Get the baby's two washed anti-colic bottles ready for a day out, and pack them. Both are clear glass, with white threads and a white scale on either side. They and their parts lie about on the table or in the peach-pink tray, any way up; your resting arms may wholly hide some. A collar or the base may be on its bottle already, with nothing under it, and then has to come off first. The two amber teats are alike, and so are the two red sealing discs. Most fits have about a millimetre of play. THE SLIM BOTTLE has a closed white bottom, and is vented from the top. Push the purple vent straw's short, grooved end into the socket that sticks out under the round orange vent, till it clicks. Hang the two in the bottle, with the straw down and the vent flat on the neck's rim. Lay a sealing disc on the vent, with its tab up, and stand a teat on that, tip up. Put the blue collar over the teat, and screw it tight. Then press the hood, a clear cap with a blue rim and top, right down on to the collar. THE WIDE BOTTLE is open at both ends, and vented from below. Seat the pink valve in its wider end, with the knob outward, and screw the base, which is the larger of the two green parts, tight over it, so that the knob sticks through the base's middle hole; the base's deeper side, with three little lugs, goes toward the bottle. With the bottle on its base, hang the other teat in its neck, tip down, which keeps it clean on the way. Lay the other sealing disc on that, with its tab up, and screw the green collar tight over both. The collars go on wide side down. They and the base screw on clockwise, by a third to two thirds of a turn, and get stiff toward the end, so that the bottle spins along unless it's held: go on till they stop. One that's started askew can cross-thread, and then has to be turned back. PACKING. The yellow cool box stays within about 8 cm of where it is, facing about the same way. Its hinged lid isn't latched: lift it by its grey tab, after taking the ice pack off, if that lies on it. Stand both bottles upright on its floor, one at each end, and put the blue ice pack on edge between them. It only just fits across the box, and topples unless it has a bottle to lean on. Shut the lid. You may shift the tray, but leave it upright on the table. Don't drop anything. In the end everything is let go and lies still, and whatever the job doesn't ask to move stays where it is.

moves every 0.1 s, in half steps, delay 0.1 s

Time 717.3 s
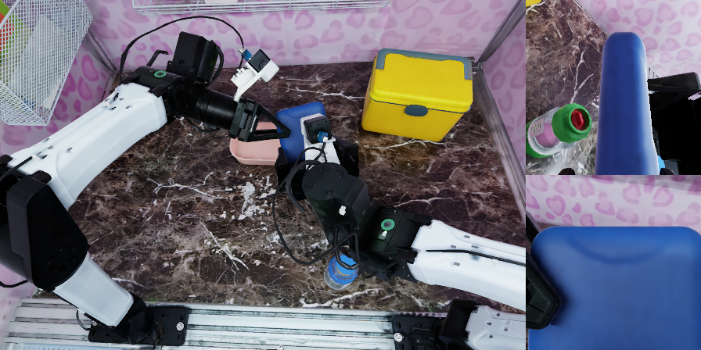C562 R512615329476530592597500525090 L500608334592534481512428432047

hold
hold
hold
L500502500498500500460
L500500500498500500460
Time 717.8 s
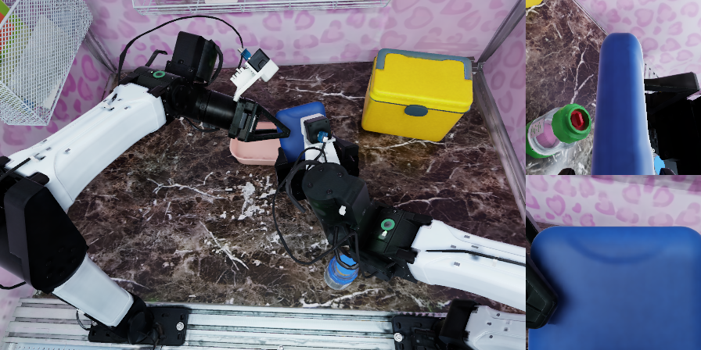C562 R512615329476530592597500525090 L500608333592534481512428432036

L500502500500500500474
L500504502500500502476
L500504502500500502476
L500504502500500502476
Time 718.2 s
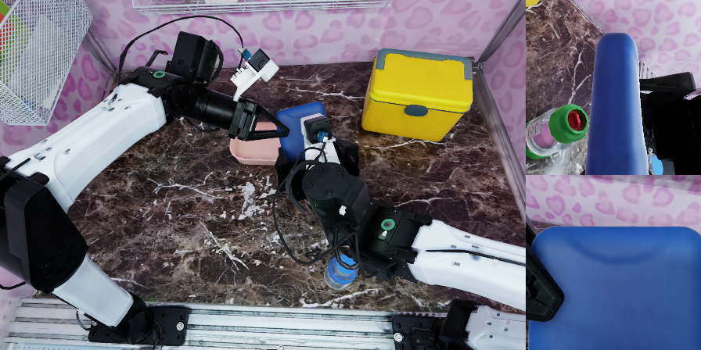C562 R512615329476531592597500525090 L500607333592533480512428432025

hold
hold
hold
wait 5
L500504502
